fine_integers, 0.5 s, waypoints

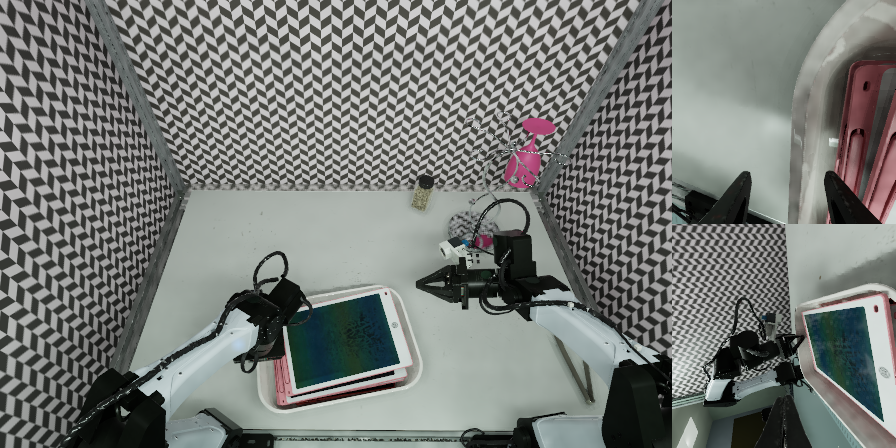R 276 -100 202, 12 96 -26, -6 -25 -97, 0. L 184 253 71, 14 26 -95, 20 -95 -23, 50. Camera -120 75 882, 63 0 -77, 1 -100 0
27572,-10041,20218,-18284,1393,-644,0,18391,25292,7086,-28665,-2667,-2405,4952

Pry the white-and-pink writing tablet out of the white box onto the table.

27772,-10040,19618,-20385,1294,-1102,1680,18189,25691,6086,-28553,-2477,-2123,4964
